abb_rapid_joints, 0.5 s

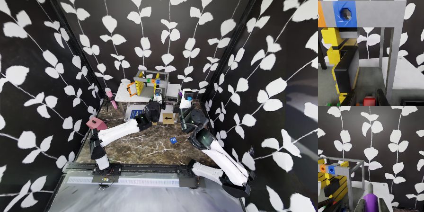R joints 48 57 77 -8 42 -8, 275 -171 518, 99 10 14, 10 -100 0, 18. L joints -60 103 97 7 -50 1, 376 -62 413, 99 -15 0, -15 -99 1, 25. Camera -125 -57 908, 64 0 -77, 2 -100 2
T_ROB_R: MoveAbsJ [48.4,56.9,77.0,-8.5,41.8,-8.2], vmax, fine, tool0;
T_ROB_R: g_MoveTo 17.6;
T_ROB_L: MoveAbsJ [-59.7,102.9,96.9,7.4,-50.0,1.1], vmax, fine, tool0;
T_ROB_L: g_MoveTo 24.8;

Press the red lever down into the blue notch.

T_ROB_R: g_MoveTo 0.0;
T_ROB_L: MoveAbsJ [-59.8,103.3,96.7,8.1,-49.7,1.4], vmax, fine, tool0;
T_ROB_L: g_MoveTo 22.7;
